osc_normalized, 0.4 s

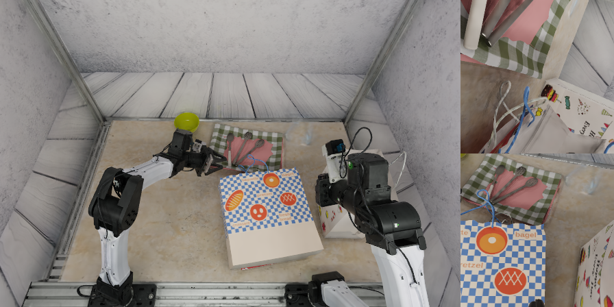R 234 -263 360, 72 15 -68, 21 -98 0, 0. L 436 5 119, 20 -87 -45, 33 -37 87, 35. Camera -102 -17 959, 57 -1 -82, 0 -100 1

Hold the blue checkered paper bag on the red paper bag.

[0.000, 0.000, 0.000, 0.000, 0.000, 0.000, 1.00, -0.001, -0.042, -0.060, -0.012, -0.019, -0.026, 0.27]
